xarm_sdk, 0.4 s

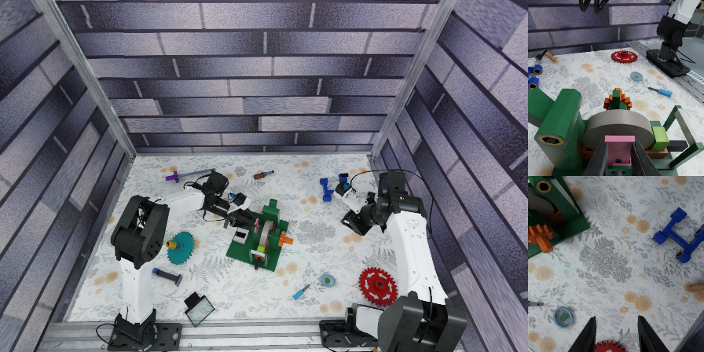R 280 -307 207, 41 28 -86, 66 -75 7, 40. L 314 -8 130, -31 -91 -27, -95 32 1, 23. Camera -115 -36 903, 63 -1 -78, -2 -100 0
right.set_servo_cartesian([280.2, -306.5, 206.7, 175.2, -29.8, 44.0])
right.set_gripper_position(358)
left.set_servo_cartesian([313.8, -8.0, 129.8, 178.2, -74.5, -107.2])
left.set_gripper_position(206)

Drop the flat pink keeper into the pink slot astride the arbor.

right.set_servo_cartesian([279.9, -306.7, 206.6, 175.2, -29.7, 44.0])
left.set_servo_cartesian([315.0, -8.0, 120.4, 180.2, -74.3, -109.6])
left.set_gripper_position(0)
